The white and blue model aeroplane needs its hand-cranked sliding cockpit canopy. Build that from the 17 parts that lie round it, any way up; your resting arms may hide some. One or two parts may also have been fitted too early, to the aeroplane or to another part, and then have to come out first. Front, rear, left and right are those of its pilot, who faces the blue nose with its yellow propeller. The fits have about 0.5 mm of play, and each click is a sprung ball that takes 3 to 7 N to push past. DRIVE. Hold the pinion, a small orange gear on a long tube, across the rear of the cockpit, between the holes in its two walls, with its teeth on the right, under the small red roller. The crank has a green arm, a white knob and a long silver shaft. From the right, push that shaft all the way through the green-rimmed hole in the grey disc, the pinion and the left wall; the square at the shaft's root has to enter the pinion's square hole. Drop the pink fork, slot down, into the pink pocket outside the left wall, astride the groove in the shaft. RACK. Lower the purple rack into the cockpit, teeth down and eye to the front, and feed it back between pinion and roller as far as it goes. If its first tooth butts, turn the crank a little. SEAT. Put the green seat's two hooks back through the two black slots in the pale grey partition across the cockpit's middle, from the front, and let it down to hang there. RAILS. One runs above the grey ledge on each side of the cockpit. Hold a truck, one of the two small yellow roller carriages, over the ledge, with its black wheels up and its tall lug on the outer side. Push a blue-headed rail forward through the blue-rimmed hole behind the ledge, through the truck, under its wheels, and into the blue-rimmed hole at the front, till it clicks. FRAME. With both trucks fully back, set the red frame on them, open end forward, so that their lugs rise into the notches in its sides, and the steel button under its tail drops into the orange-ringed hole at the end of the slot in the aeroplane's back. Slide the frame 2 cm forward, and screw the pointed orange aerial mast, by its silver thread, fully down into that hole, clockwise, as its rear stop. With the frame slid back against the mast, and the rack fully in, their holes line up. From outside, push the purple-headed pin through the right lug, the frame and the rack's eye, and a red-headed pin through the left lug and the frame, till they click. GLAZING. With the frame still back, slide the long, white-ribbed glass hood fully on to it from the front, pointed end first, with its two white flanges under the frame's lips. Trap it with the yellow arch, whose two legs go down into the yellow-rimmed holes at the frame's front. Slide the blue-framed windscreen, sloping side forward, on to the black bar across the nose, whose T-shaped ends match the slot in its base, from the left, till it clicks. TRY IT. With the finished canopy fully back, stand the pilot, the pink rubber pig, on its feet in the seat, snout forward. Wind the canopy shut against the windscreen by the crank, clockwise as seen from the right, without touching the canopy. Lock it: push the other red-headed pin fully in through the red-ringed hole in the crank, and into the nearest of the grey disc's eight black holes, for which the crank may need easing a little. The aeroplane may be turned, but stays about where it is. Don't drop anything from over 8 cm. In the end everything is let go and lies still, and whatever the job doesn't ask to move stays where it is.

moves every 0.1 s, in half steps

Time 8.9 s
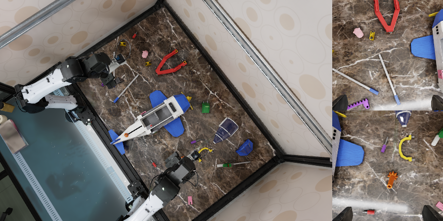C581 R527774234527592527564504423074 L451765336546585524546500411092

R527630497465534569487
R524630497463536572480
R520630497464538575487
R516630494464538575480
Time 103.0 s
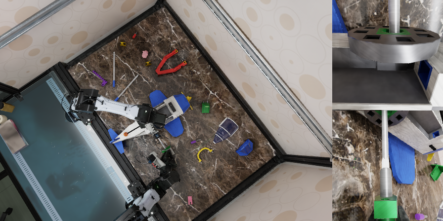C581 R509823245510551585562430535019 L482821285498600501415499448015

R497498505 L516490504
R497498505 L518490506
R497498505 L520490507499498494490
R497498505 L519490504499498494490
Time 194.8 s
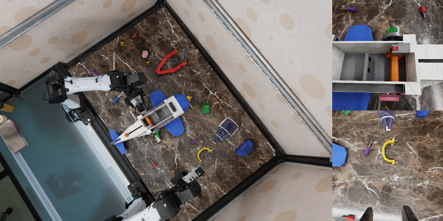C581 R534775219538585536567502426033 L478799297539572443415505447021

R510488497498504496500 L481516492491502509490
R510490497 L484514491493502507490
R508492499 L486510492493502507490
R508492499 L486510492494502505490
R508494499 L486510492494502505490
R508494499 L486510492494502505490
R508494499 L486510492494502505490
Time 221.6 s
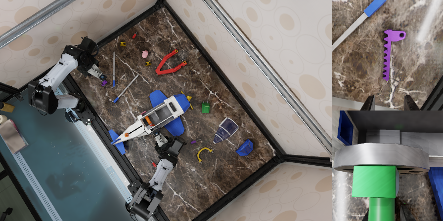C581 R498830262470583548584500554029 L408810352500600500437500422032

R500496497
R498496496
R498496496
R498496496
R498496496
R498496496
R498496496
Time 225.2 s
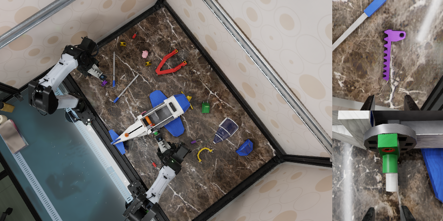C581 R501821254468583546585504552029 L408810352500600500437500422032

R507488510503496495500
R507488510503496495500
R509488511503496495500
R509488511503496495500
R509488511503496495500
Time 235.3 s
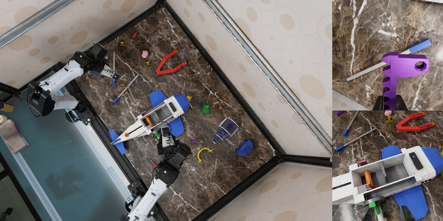C581 R504778268479561577598508520029 L430808354518597517454524414013

R497360552527538534500 L672422515507424429490
R502356553528540533500 L672414500497426422490
R508354555528542530500 L671408488489430419490
R512368548526540526500 L669400471481436417490
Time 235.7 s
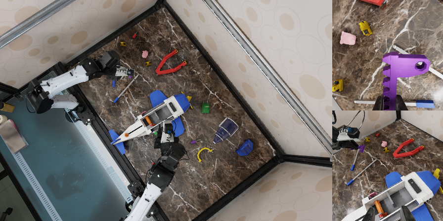C581 R503756275485547587598520506029 L453802349539589523489530405013

R516380543525538523500 L667394460473440414490
R517412534519532518500 L657386445465446416490
R518436530514526515500 L651380434457450415490
R515462523509520509500 L640372421448456418490
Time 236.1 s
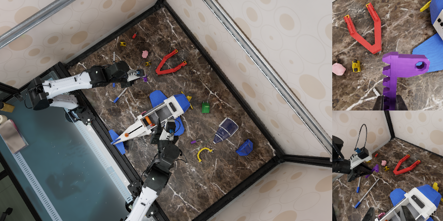C581 R503742279493538592596529495029 L473793337561577520516512402013

R515482520507514505500 L633368411442460419490
R514496518503508502500 L620364401434464423490
R513498517503506500500 L610362392429470424490
R513498517504504498500 L596358387422474430490
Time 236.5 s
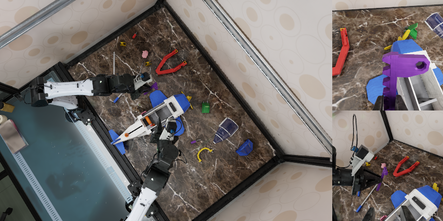C581 R503741279495538593595531492029 L488782319578562508528477407013

R513498517504504498500 L586354380419478432490
R512498518 L570356388421482438490
R512498518504504498500 L558360399424486445490
R512498518504504498500 L542376427439488454490
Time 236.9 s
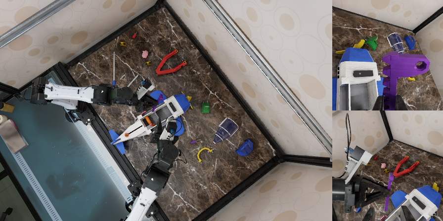C581 R503741279495538593595531492029 L496771300588546493525441423013

R512498518504504498500 L535390448449490461490
R512498518 L527408473467490467490
R510498517 L521422488480492473490
R510498517505504496500 L518430496487492476490
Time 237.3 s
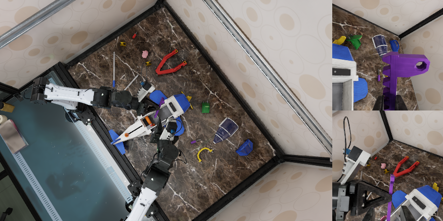C581 R504740279495537593595531492029 L498767295591540489523429434013

R510498517503504495500 L517432497492494477490
R510498517 L516434499495496477490
R510500517 L516434499496496478490
R508500516 L516434499496496478490
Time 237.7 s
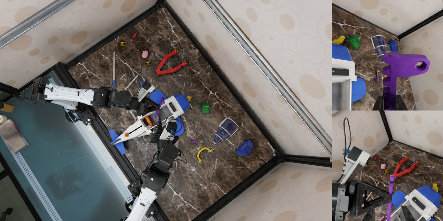C581 R504740279496537593595531492029 L498766295591539489523427435013

R508500516 L516436499498496479490
R508500516 L516436499498496479490
R508500516 L514436500498496479490
R508500516 L514436500498496479490
R508500516 L514438500498496479490
R506500512 L514438500498494479490
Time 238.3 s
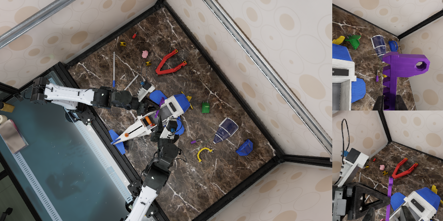C581 R504741281497537593595530491029 L498766295591539489523427435013

R504498505 L514436500498494479490
R502496501 L514436500498496479490
L514438498498496479490
L514438498498496479490
L516436499498496479490
L516438499498496479490
L514436498498496479490
L514438498498496479490
L513438499498496479490
L513436499498496479490
L513436499498496479490
L514438498498496479490
R501502506 L514436498498496479490
R499504512 L513438499498496479490
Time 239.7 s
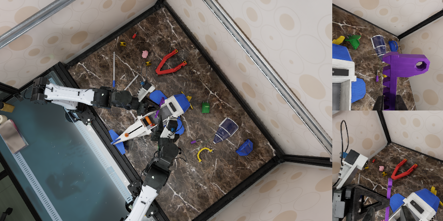C581 R505740281497536593595530491029 L498766295591539489523427435013

R499508522 L513436499498496479490
R498514533 L514438498498496479490
R502516538 L514438498498496479490
R502514538 L513436499498496479490
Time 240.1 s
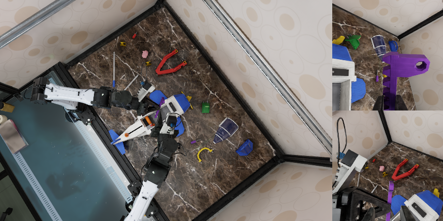C581 R504743286497537593595530492029 L498766295591539489523427435013

R503506530 L513436499498496479490
R504498522 L513436499498496479490
R503494512 L513436499498496479490
R504492508 L514436498498496479490
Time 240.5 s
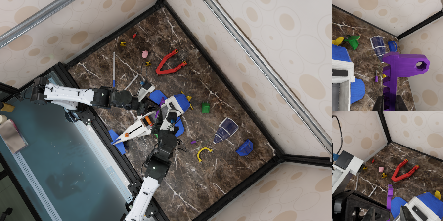C581 R504744289497537593595530491029 L499765294592537489522427435013

R501494506 L513444499497496480490
R501496506 L509460501498496486490
R501498506 L505476503500496490490
R501498506 L504480505500496493490
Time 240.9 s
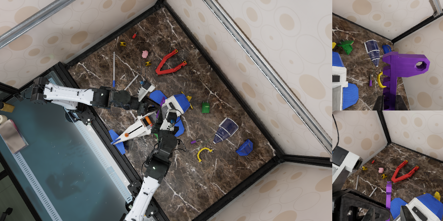C581 R505744289497536593595530491029 L500761294594533488518426436013

R502498504 L504480505500496493490
R500498503 L502480504500496493490
R500498503 L504480505500496493490
R500498503 L504480505500496493490
L504480505500496493490
L502480504500496493490
L502480504500496493490
L503482502500496493490
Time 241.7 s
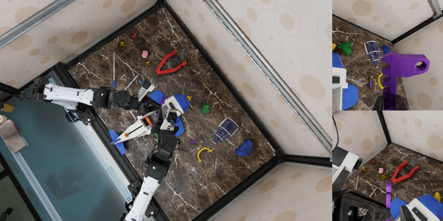C581 R505743289497536593595530491029 L500761294594533489518426436013

L502482501499498494490
L502484501
L502484501
L502484501
L502486501
L502486501
L502486501
L502486501
L502486501
L502486501
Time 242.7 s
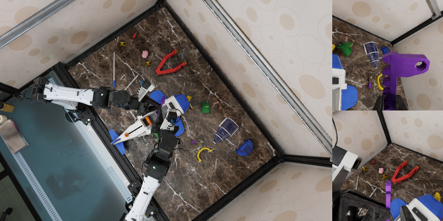C581 R505743289497536593595530491029 L500760294594532489518425436013

L502488501
L500492503
hold
hold
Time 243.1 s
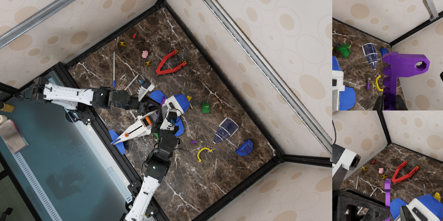C581 R505743289497536593595530491029 L500759294595530489517425436013

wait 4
R501502506
R500504510
R500510520
R500512527
R503512534498502499500
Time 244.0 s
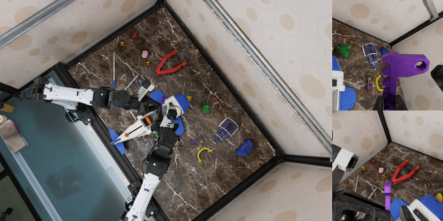C581 R504746292497537593595530491029 L500759294595530490517425436013

R504512540
R504508535500504497500
R505510531
R505506523
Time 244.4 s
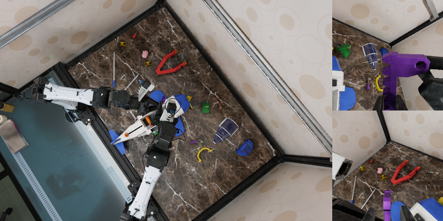C581 R504748298498539592595529490029 L500759294595530490517425436013

R504502518
R505498511
R504494505
R503494502
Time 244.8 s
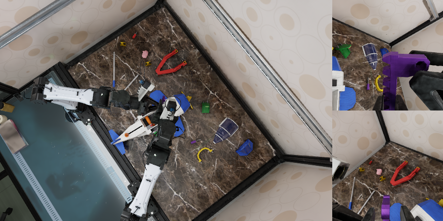C581 R505749299498539592595529490029 L500759294595530490517425436013

R503496502
hold
hold
R502500501501502498471
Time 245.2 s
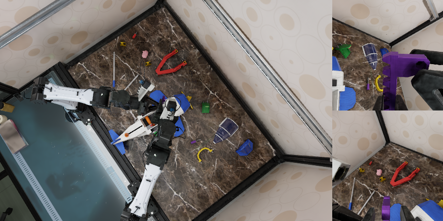C581 R505748299499538592595529490021 L500759294595530490517425436013

R502500501501502498471
R502500501501502498488
R504502501500502497492
R504502501500502497492
R504502501500502497492
R504502501
R504502501
R504502501
R504502501
R504502501
R504502501
R504502501
R504502501
R504502501
R503502500
R503502500
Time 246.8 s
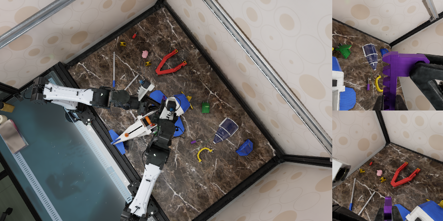C581 R504748300499538593595529489009 L500758294595530490517425436013

R503502500
R504502498
R504502498
R503502500
R503502500
R503502500
R504502498
R504502498
R503502500
R503502500
R504502498
R504502498
R504502498
R504502498
R503502500 L500502500500500500514
L500502500500500500512
L500502500500500500510
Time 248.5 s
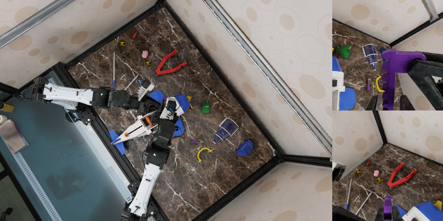C581 R506748300502538592596526487009 L500758295595530490517425436024

R494500498
R490498497503494507492
R490496497503494507492
R488498499503494507492 L501504498
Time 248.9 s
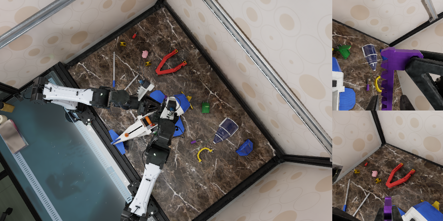C581 R506748300503538592596525487009 L500758295595530490517425436024

R487498498500494507492 L501504498
R487500498500494507492 L500504500
R487500498500494507492 L500504500
R488500496500494507492 L500504500
R488500496500494507492 L500506500
R488500496500494507492 L500504500
R487500498500494507492 L500504500
R487500498500494507492 L500504500
R487500498500494507492 L500504500
R487500498500494507492 L500504500
R488500496500494507492 L500504500
R490500497500496507492 L500504500
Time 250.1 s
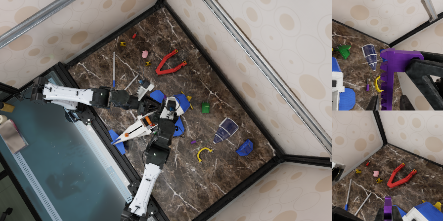C581 R505748300501538593596526488009 L500758295595530490517425436024

R492500497499498504492 L500504500
R495500497 L500504500
R495502497 L500504500
R495502497 L500504500
R495502497 L500504500
R497502498 L500504500
R498502496 L500504500
R497502498
R497502498
R495502497
R497502498
R497502498
R497502498 L493500500
R495500497 L484496501
R495502497 L463490503
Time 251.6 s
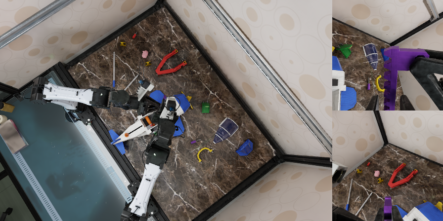C581 R505748300501538593596526489009 L499759295595530490517425436024

R497502498 L448480504
R498500496 L439478506
R498502496 L439482506
R498502496 L453496503
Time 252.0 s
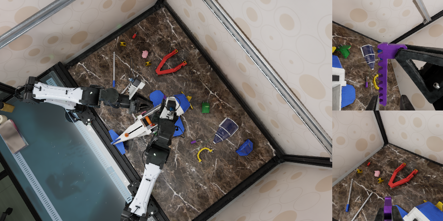C581 R505748300500538593596527489009 L491753295596526490514424437024

R497502498 L465506504501500508500
R497502498 L480512500501500508500
R497502498 L489516502501500508500
R498502496 L493514500501500506500
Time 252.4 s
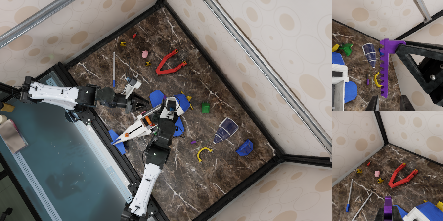C581 R505748300500538593596527489009 L488753296596528490515424436024

R498502496 L496512499
R498502496 L496508499
R497502498 L496504499
R497502498 L496502499
L496502499
L496502499
L496502499
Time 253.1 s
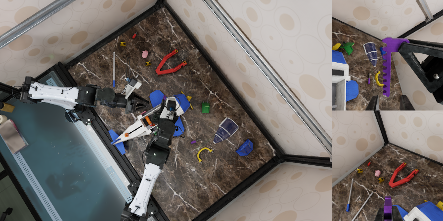C581 R505748300500538593596527489008 L488754296595529490516425436024

L496502499
hold
hold
hold
R503512502494504505492 L486516500503504502500
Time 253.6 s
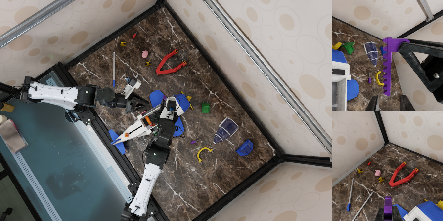C581 R505749300500538592595528489008 L487754296595529490517425436024

R508526506489510509492 L471530499507510505500
R520556514474522516492 L440560501514520508500
R531582522463534520492 L420578499519528508500
R536610521449548523492 L396602501525536510500
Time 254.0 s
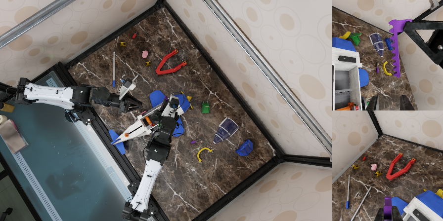C581 R507757302504549587591533477008 L477764297593534484515429432024

R536626511440556521492 L385612496528544513500
R538630495435564515492 L391606491528546513500
R542628483434566509492 L401598488526546511500
R542626469433570501492 L426576484520540510500
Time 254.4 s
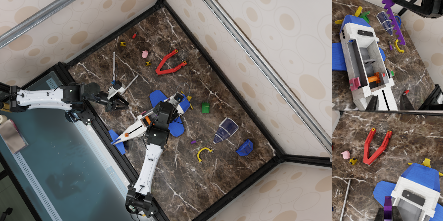C581 R510776304518574565578529444008 L459780298587541474506438422024

R541624456432570495492 L443562484516534509500
R530610448441560490492 L467536481511526505500
R521598444449550485492 L483522486507518505500
R510570448466534486492 L493510490503512502500
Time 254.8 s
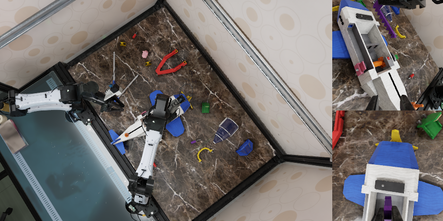C581 R513792299532588536560510421008 L454785297583545467499442418024

R504548464480522486492 L496504495502508501500
R503536472488514489492
R500528480491508491492
R503510490497506490492
